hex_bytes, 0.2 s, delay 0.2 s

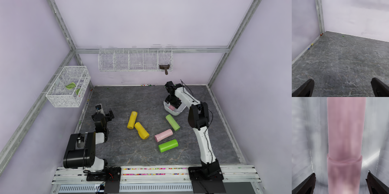R 226 852 606, 14 98 15, 76 -1 -65, 75. L -308 783 501, -22 29 93, 96 -8 26, 92. Camera 896, 0 78 63, 100 0 0

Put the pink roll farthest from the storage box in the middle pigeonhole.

7F88088328008008002C3800800800800800800000
